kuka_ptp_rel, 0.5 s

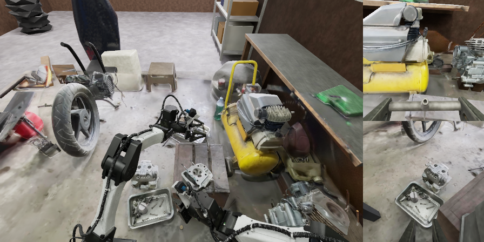R joints 61 67 19 19 5 4, 176 18 415, 50 72 -48, 82 -58 -2, 20. L joints -22 131 98 14 60 13, 483 -82 496, 11 -98 -16, -99 -12 6, 76. Camera -84 -14 1118, 70 5 -71, 8 -100 1

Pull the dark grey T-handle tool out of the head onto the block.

R: PTP_REL {A1 0.59, A2 3.92, A3 -0.19, A4 4.33, A5 0.60, A6 0.06}
R: GRIP(20.4)
L: PTP_REL {A1 -0.80, A2 5.52, A3 0.06, A4 8.81, A5 -1.20, A6 -2.54}
L: GRIP(71.1)
